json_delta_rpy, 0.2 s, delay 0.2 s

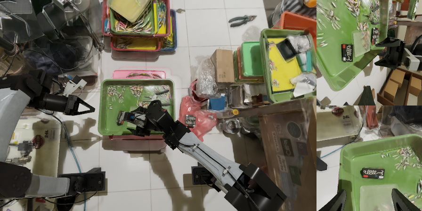R 267 63 96, 17 82 -54, 97 -23 -4, 70. L 311 208 160, -14 -81 -58, -9 -57 82, 0. Camera 217 -33 726, 17 -4 -98, -5 -100 3

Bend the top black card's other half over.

{"right": {"position": {"x": 0.1, "y": 0.5, "z": 0.2}, "rotation": {"roll": -0.1, "pitch": -0.2, "yaw": -0.2}, "grip": 0.77}}
